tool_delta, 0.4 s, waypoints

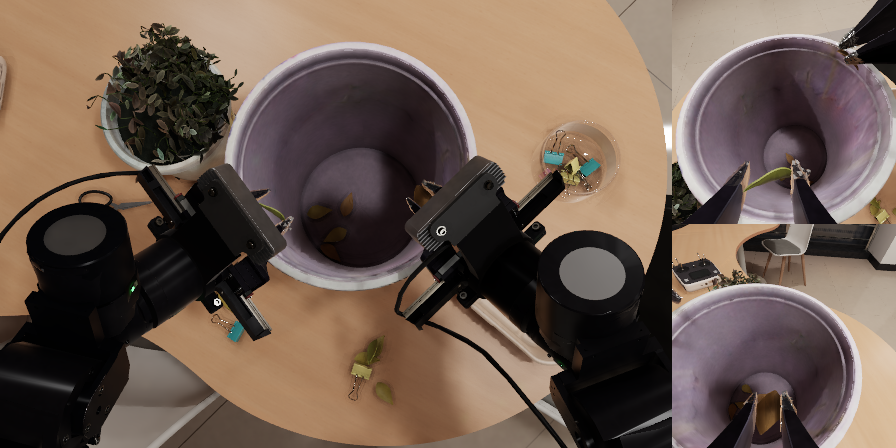R 37 550 97, -60 46 65, 73 -2 68, 18. L -107 545 88, 60 58 55, 57 17 -81, 30. Camera 857, -8 99 14, 100 8 0

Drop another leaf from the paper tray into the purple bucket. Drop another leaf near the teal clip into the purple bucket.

R506499518499506503482 L508490518506505497470
